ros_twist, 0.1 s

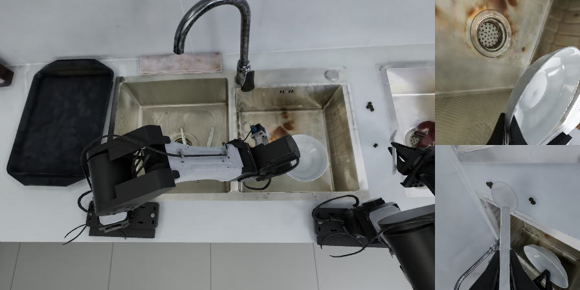R 183 -398 96, 75 29 -60, -66 20 -72, 13. L 155 -134 1, 17 -51 -84, 28 -80 54, 6. Camera 0 1 710, 29 7 -96, 3 -100 -6

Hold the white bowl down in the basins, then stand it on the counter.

right_twist: {linear: {x: 0.000, y: 0.000, z: 0.000}, angular: {x: 0.00, y: 0.00, z: 0.00}}
right_gripper: {position: 0.000}
left_twist: {linear: {x: 0.063, y: -0.087, z: -0.066}, angular: {x: 0.03, y: 0.00, z: 0.11}}
left_gripper: {position: 0.000}
